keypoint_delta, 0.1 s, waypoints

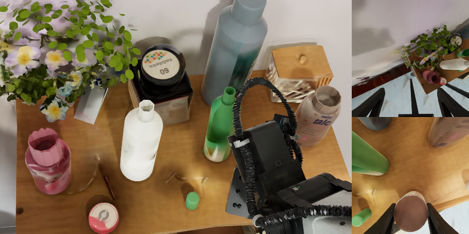R 183 714 306, 9 87 49, 98 1 -20, 48. L -235 440 380, 19 84 51, 96 -4 -29, 83. Camera 759, 7 85 52, 100 -8 0

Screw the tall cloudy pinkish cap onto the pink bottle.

R498492495518499497485499504 L510522481566392531595440559
